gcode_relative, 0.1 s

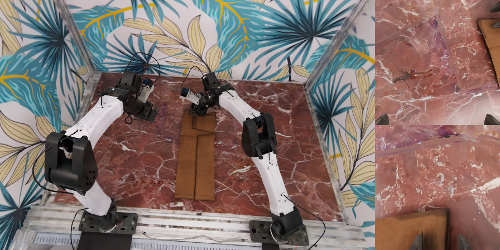R 515 30 29, 19 56 -80, 97 -26 5, 34. L 401 217 152, 45 -17 -88, -35 -94 1, 93. Camera -126 31 884, 54 1 -84, 5 -100 2

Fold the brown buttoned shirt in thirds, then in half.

T1 G91 G1 X0.1 Y-0.2 Z-1.8 A0.0 B-0.3 C0.0 S34.4
T2 G91 G1 X0.0 Y0.0 Z0.0 A0.0 B0.0 C0.0 S93.8
